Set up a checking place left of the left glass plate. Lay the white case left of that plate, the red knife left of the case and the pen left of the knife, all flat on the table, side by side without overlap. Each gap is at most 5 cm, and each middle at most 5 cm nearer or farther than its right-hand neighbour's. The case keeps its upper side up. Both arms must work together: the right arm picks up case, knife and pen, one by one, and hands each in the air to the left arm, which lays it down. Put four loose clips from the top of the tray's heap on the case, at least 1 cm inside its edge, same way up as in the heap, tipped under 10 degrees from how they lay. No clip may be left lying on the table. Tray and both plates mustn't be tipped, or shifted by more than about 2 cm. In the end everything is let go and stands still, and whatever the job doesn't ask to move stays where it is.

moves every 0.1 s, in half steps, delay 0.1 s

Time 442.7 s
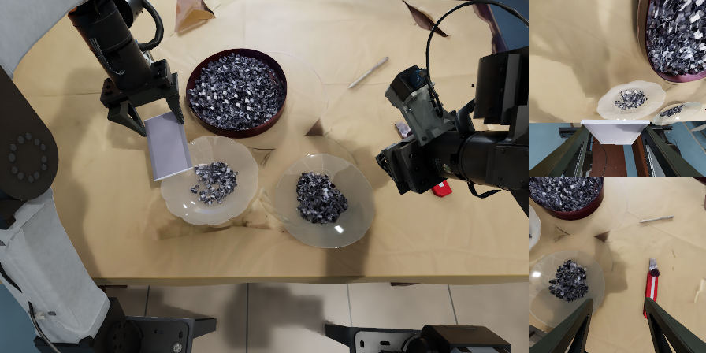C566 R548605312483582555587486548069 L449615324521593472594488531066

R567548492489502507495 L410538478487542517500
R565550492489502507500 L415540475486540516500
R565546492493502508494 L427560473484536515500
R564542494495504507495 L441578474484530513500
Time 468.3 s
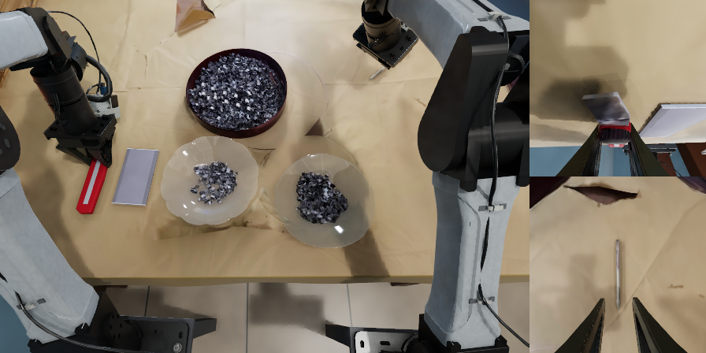C566 R562623378542583536567498425037 L412638318500593463600499497040

R498580493 L501500498500500500512
R499594478490498498500
R499566480490500498500 L503480491
R499540480492500499500 L503464486
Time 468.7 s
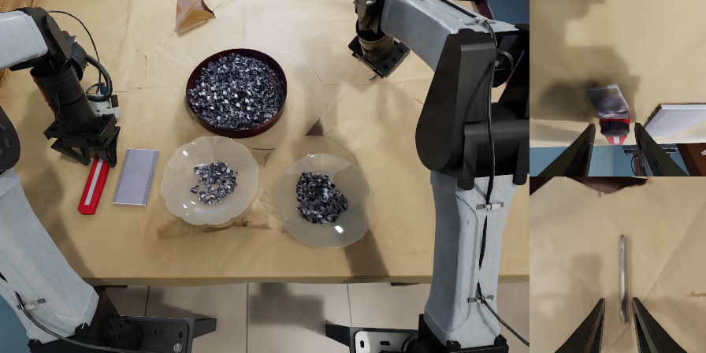C566 R561633379542583537567499426037 L412638318500593463600499497051

R499520485 L504454484
R498516487 L503456492
R498514487 L501450498508500503500
R498514487 L501450498508500503500
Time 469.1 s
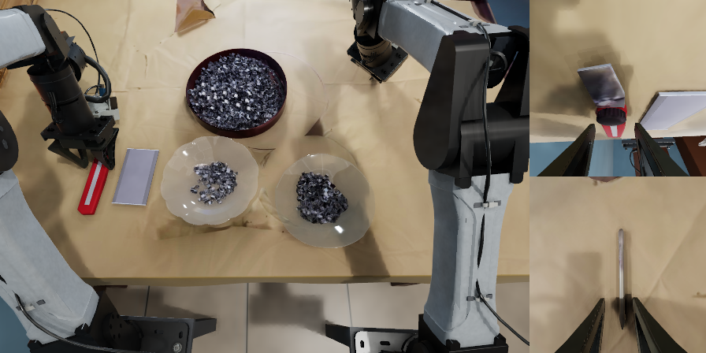C566 R562634379542583536567499426037 L413636315501592460600498497051

R500510489 L501452498509500503500
R498504493 L500452500509500503500
R496506492 L501454498508500503500
R498506493 L501456496506500502500
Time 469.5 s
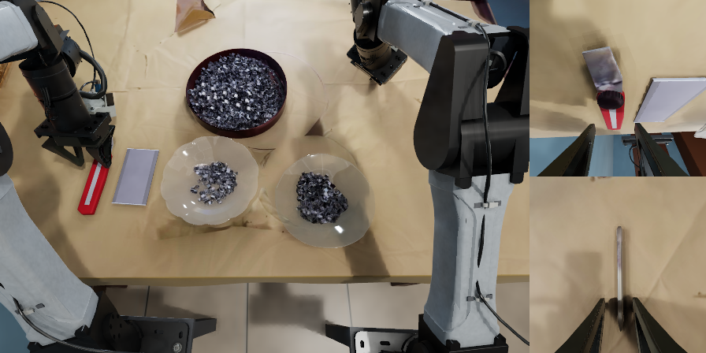C566 R562635378542583536567498426037 L413632314501592460600498497051

R498506493 L501458498508500503500
R498504493 L500458500509500503500
R498504493 L499464502509500503500
R498504493 L499468502508500503500
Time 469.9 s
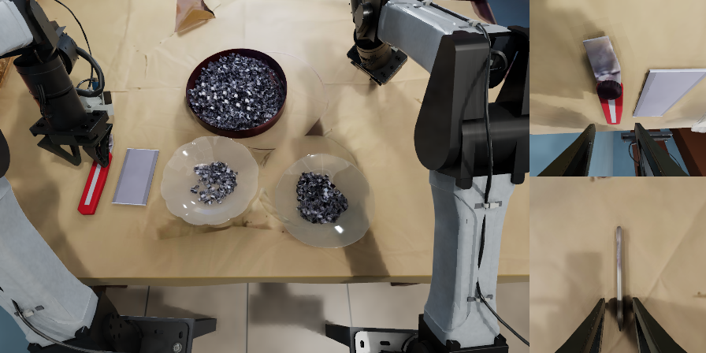C566 R562635378543583536567498426037 L413630314501592460600498497051

R499504496 L500472500506500502500
R499504497 L499474502506500502500
R498504499 L499474502508500503500
R498504499 L499474502508500503500
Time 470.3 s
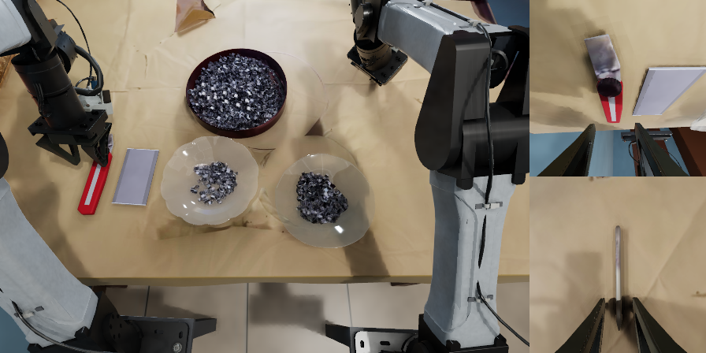C566 R562635378543583536567498426037 L413629314501592461600498497051

L499478502506500502500
L500486500
R498504499
hold
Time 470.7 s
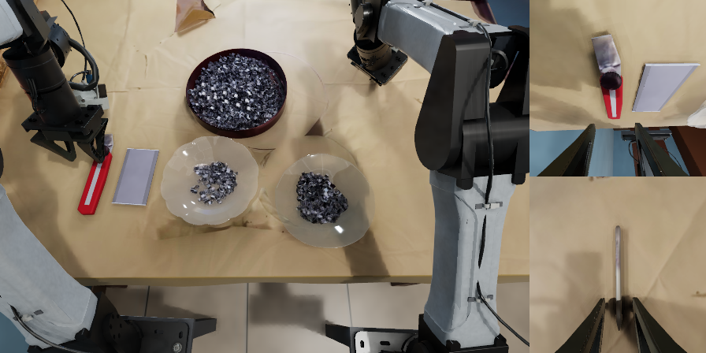C566 R562635378543583536567498426037 L413626314500593463600499497051

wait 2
R498502499500500500495
R498502499500500500495
R500502500500500500490
R501502498498500499490
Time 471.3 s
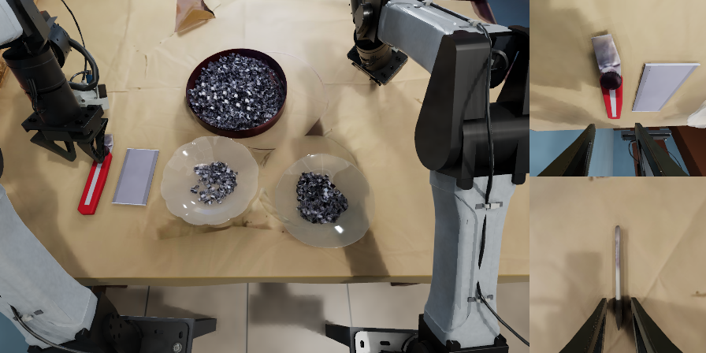C566 R562635378543583536567498426029 L413626314500593463600499497051

R501504498498500499490
R499502502500500500490
R499502502500500500490
R502502501500500500491
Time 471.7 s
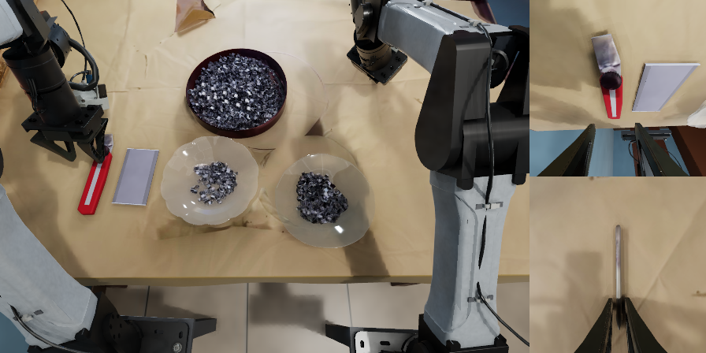C566 R562635378542583536567498426016 L413626314500593463600499497051

R502502501500500500493
R502502501500500500495
R500502500499500497495
R500502500499500497495
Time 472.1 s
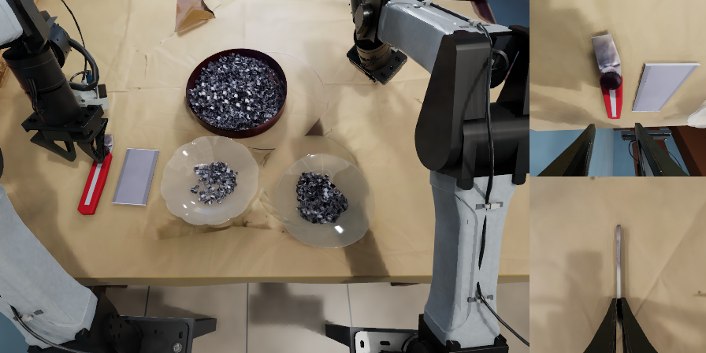C566 R561635378542583536567499426008 L413626314500593463600499497051

R502502501499500497495
R504456499499494497505 L503476499501492498500
R503410499499488497500 L504454499499484496500
R491384497501480498500 L520450509504478495500
R478358507513472500500 L534460517507474494500
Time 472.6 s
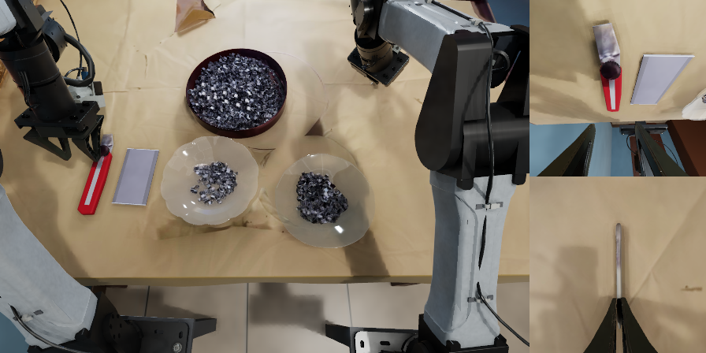C566 R562634374543585530569491428008 L413621313501592461600499500051

R480360520521478501500 L534480512505480493500
R468370505523470500500 L550488514503478492500
R454392481518460498500 L568488517502478490500
R437410464514450497500 L582484520506476489496
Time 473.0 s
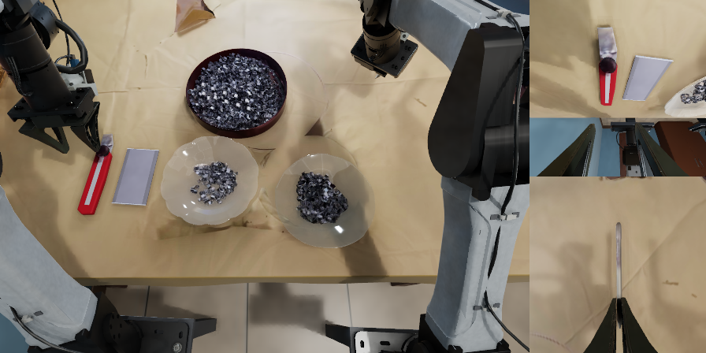C566 R560626371538586533577490437008 L417617314507593463599498511051

R423414461515444495500 L586484521508472490500
R423414459515444495500 L587482519506470489500
R426414458515444495500 L587482519504470489500
R428416459517444495500 L587482519502470488500
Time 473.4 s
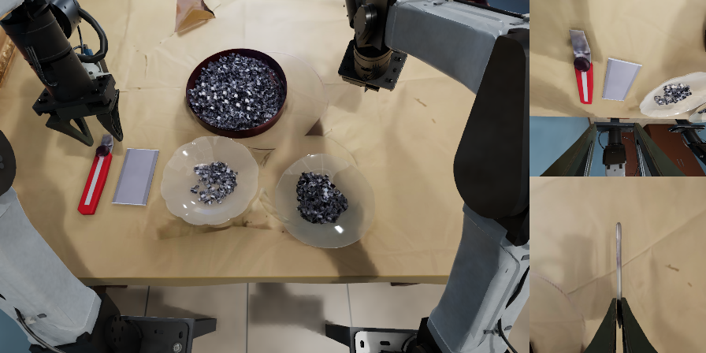C566 R549623361529587540591488460008 L428614317513593467597494523048

R428418459517444495500 L587482519502470488500
R426420458516444497500 L587480519502470488495
R425422460518444498500 L587478517502470488495
R425424460518444498500 L587478517502470488500
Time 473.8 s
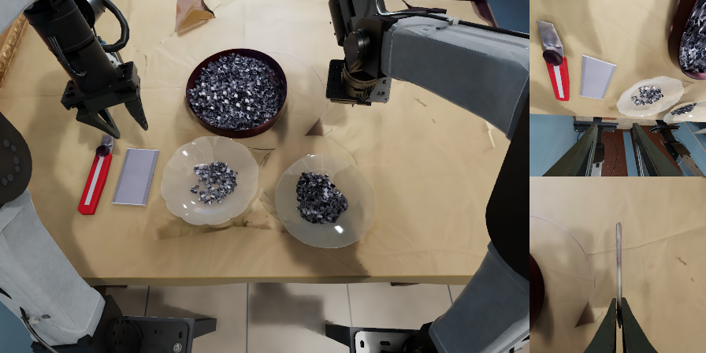C566 R538620351519587546598486486008 L440611320520593470593491535045

R424426457518444498500 L587478517502470488500
R425428455520444499500 L587478517500470487500
R423430455520444499500 L587478517500468489500
R423430455520444499500 L587478519500468489495
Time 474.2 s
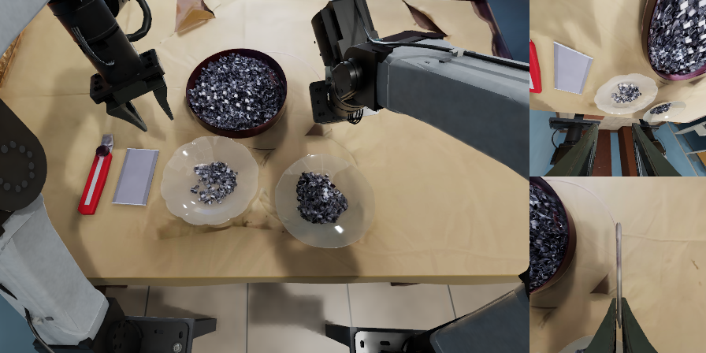C566 R527618341507587549598484514008 L452608322527593474588488547044

R423430455519444501500 L587480519500470489495
R445434476518460502500 L563486515502478490500
R445436476519460505500 L563488515502478490500
R440438465520458503500 L567486514502476490500
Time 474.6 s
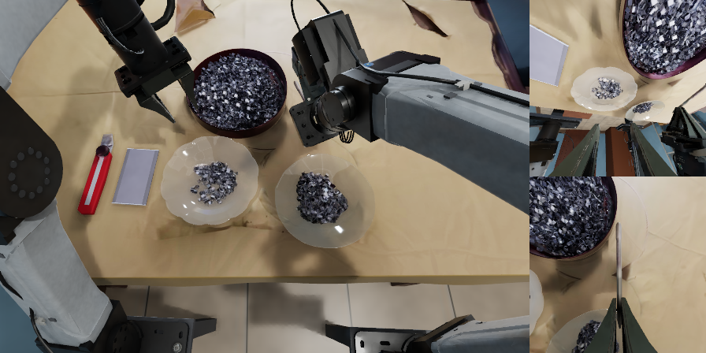C566 R518615332497586550591482537008 L462605324532592479581485557040

R448440473518466504500 L558486511501482492500
R445436476519464505500 L558484511501482492500
R451440478519466507500 L555484514503482492500
R448442473519466505500 L555486512503482492500
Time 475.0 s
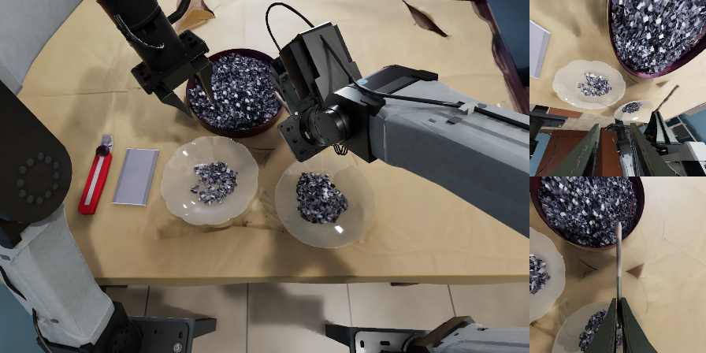C566 R511614325489586550583480552008 L469603326535592483575484564040

R459442485519474507500 L545490506501488492500
R464444489518478509500 L538490506501488492495
R467444492516480508500 L535490509501490492495
R466444489516480508500 L536488507503492492500
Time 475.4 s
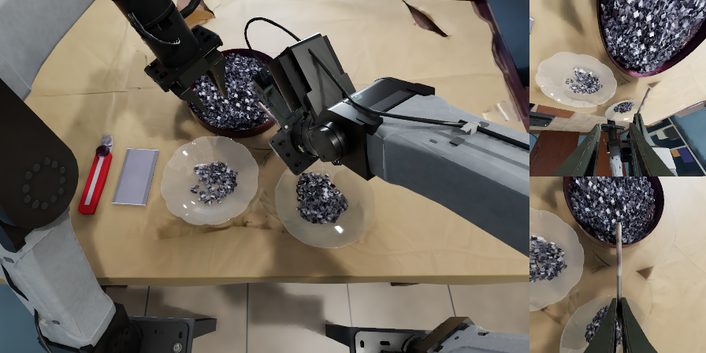C566 R506613321484586549575479562008 L474602327537592486570483570037

R465444491517482511500 L537490505503494492500
R469446493516484510500 L533492504502496494500
R470448493516486510500 L530492505502496494500
R472448494516486510500 L530492507502496494500
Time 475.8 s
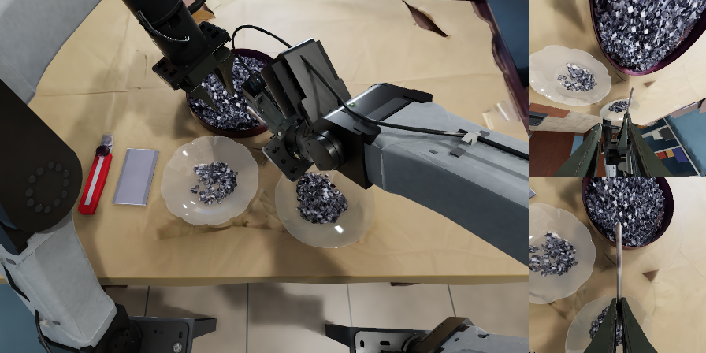C566 R503613318480586548570478568008 L478601328538592488567482572036

R473446492516486510500 L530494505502496494500
R475446497516488510500 L526496503500498494500
R478448501516492510500 L523498502500498494500
R484450503516494510500 L518498502500500494500
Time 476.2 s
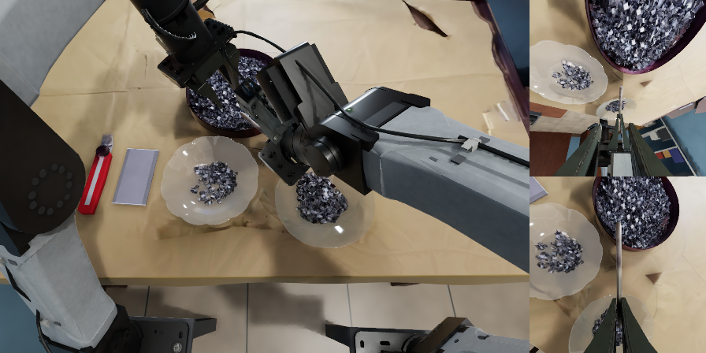C566 R501612316478585547567478571008 L479601328538592490565481573036

R483450505516494510500 L516500502
R485450505516496510500 L516500502
R485448507516496510500 L516500502
R486456508514498509500 L515500501
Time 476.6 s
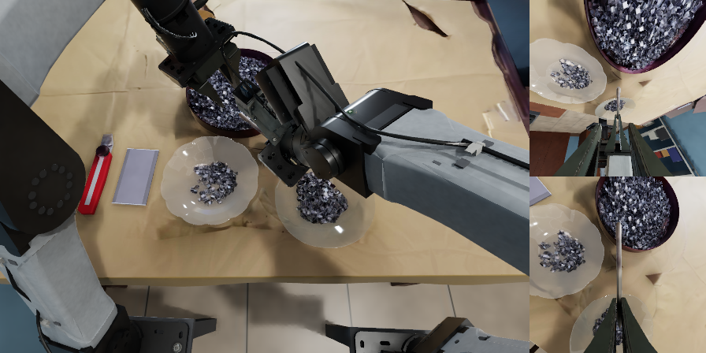C566 R500609316476584549566477571008 L480600329540591490565480574035

R492472505508498507500 L508502501
R494486504 L504502501
R497492503
R497494503
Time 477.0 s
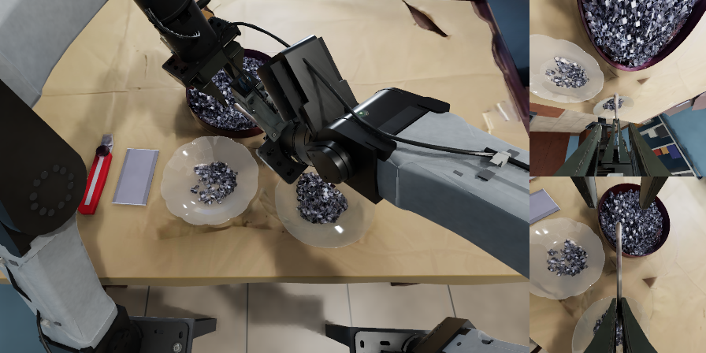C566 R500607316474582552566476571008 L482600329541591490565479573035

R497494503 L500504500
R499494504 L500504500
R499494504 L500504500
R499494504 L500504500
R499494504
R499494504 L500504500
R499494504 L500504500
R499494504 L500504500
R499494504 L500504500
R501496503 L500504500
hold
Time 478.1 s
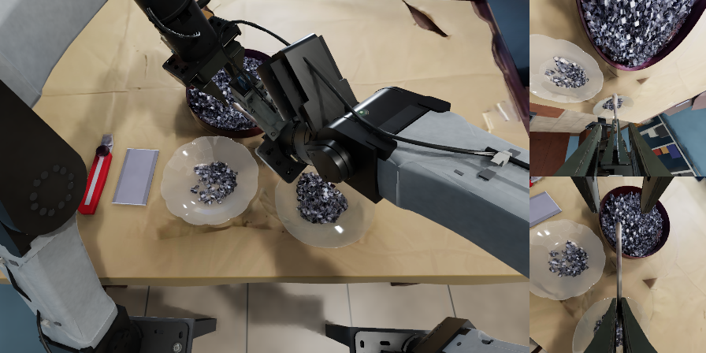C566 R499606316473581552566477571008 L482600329541591490565479573035

L499504502
hold
L497504501
L507520498
L513534498
L515546488
